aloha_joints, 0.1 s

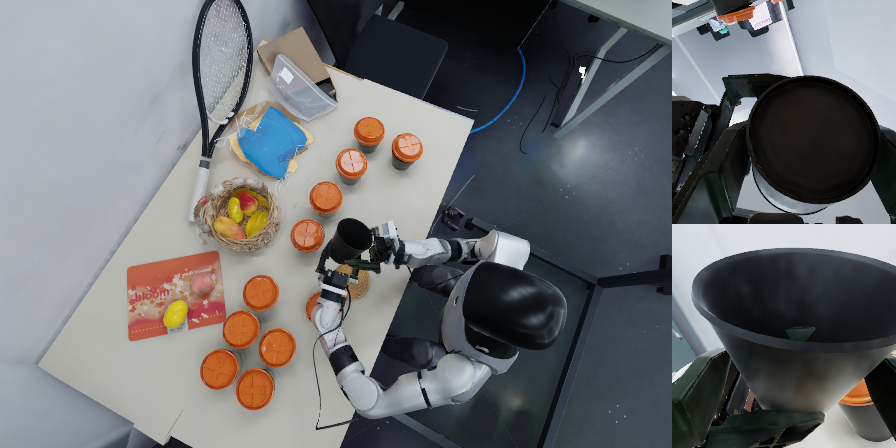R joints -12 -9 22 -35 34 10 -15, 311 -25 191, 91 35 22, 41 -81 -42, 81. L joints -74 53 -80 18 112 40 39, 321 -26 180, 13 -99 7, 93 15 33, 64. Camera 277 126 955, 11 -24 -96, -91 -41 0
[-1.292, 0.922, -1.396, 0.314, 1.962, 0.692, 0.680, 0.78, -0.215, -0.160, 0.389, -0.607, 0.596, 0.172, -0.254, 0.99]

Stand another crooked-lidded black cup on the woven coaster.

[-1.292, 0.922, -1.396, 0.314, 1.962, 0.692, 0.680, 0.70, -0.252, -0.147, 0.378, -0.583, 0.603, 0.181, -0.260, 1.00]
